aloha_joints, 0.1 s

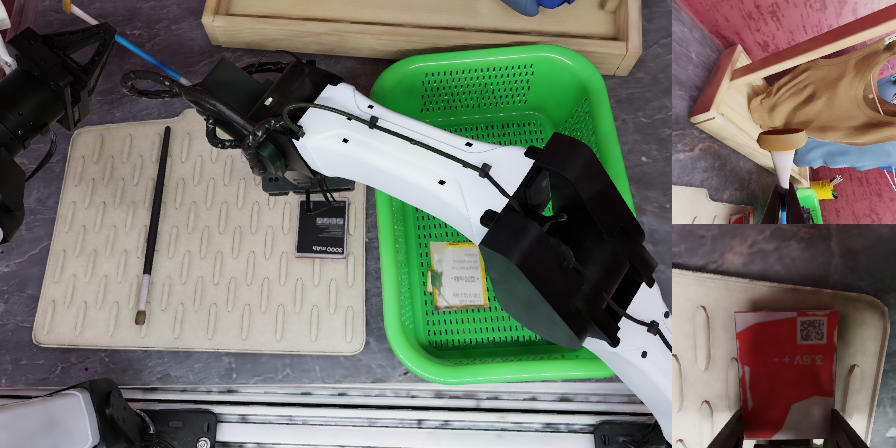R joints 56 141 123 -63 12 51, 321 102 27, 27 0 -96, 6 -100 1, 56. L joints 19 80 38 25 48 -56, 397 310 203, 85 -49 -19, -4 -41 91, 5. Camera 7 11 705, 34 9 -94, 3 -100 -8
[0.331, 1.403, 0.671, 0.438, 0.838, -0.971, 0.05, 0.969, 2.468, 2.154, -1.093, 0.202, 0.894, 0.59]

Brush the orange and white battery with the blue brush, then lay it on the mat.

[0.331, 1.403, 0.671, 0.438, 0.838, -0.971, 0.00, 0.972, 2.469, 2.139, -1.084, 0.202, 0.895, 0.48]
